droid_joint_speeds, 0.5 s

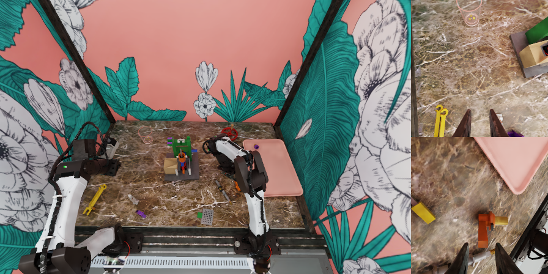R joints 26 124 96 -91 17 75, 289 -220 65, -31 -45 -84, -62 -57 54, 30. L joints 11 61 65 -60 12 19, 270 323 222, 57 -10 -82, -18 -98 -1, 23. Camera -122 -60 910, 63 -1 -78, 1 -100 2

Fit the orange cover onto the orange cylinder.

[-0.02, -0.02, -0.11, 0.09, 0.01, -0.01, 0.66, 0.00, 0.00, 0.00, 0.00, 0.00, 0.00, 0.74]
